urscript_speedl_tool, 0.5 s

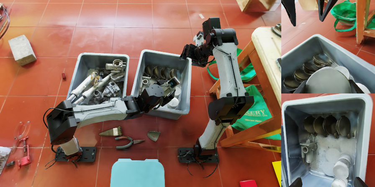R 230 632 518, -31 90 32, 92 37 -16, 71. L 140 668 394, 65 33 69, 63 28 -72, 55. Camera 903, 1 88 47, 100 -1 0

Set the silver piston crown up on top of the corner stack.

speedl(in_tool([-0.001, 0.000, 0.000, 0.00, 0.00, 0.00]), a=5) # right
rq_move(61) # right
speedl(in_tool([-0.011, 0.049, 0.035, -0.20, -0.46, -0.18]), a=5) # left
rq_move(218) # left
